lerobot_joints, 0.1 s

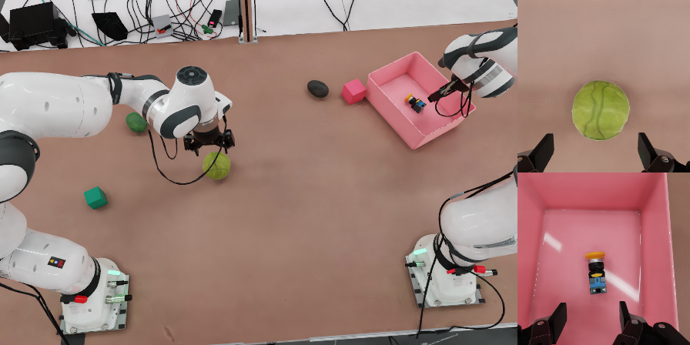R joints -4 6 -9 -140 38 156 -74, 530 -631 130, 30 16 -94, 47 -88 0, 60. L joints -19 8 -29 -132 5 138 -51, 353 151 141, -1 0 -100, 1 -100 0, 89. Camera -216 18 1115, 45 -1 -89, -7 -100 -2
{"right_j1.pos": -4.5, "right_j2.pos": 6.3, "right_j3.pos": -8.5, "right_j4.pos": -140.0, "right_j5.pos": 37.6, "right_j6.pos": 156.2, "right_j7.pos": -73.7, "right_grip.pos": 68, "left_j1.pos": -18.9, "left_j2.pos": 7.7, "left_j3.pos": -29.0, "left_j4.pos": -132.3, "left_j5.pos": 4.6, "left_j6.pos": 137.7, "left_j7.pos": -51.1, "left_grip.pos": 100}

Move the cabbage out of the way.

{"right_j1.pos": -4.5, "right_j2.pos": 6.3, "right_j3.pos": -8.5, "right_j4.pos": -139.9, "right_j5.pos": 37.6, "right_j6.pos": 156.2, "right_j7.pos": -73.7, "right_grip.pos": 68, "left_j1.pos": -19.1, "left_j2.pos": 8.2, "left_j3.pos": -29.0, "left_j4.pos": -131.8, "left_j5.pos": 5.1, "left_j6.pos": 137.7, "left_j7.pos": -51.6, "left_grip.pos": 100}
